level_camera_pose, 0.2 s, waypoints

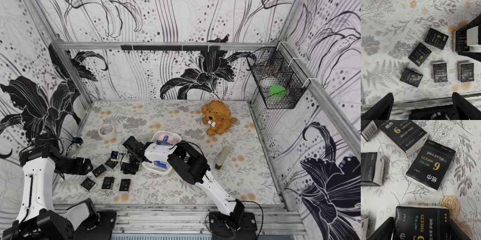R -290 873 397, -63 78 -1, 2 2 100, 69. L -436 725 322, 10 95 29, 99 -7 -9, 81. Camera 888, 0 77 63, 100 0 0
R428718349437578499502502600069 L391681331510595529599493491081

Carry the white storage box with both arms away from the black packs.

R429703350436577502504501600070 L389678333496595530599500515081
